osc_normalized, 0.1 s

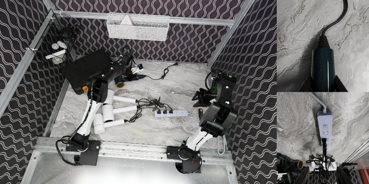R 272 -352 170, -1 45 -89, -100 -1 1, 42. L 541 17 24, 22 -60 -77, -93 -36 1, 34. Camera -163 -30 988, 51 2 -86, 7 -100 1

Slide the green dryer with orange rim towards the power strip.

[0.000, 0.000, 0.000, 0.000, 0.000, 0.000, 0.09, -0.047, 0.005, 0.005, -0.002, -0.003, -0.108, 0.52]
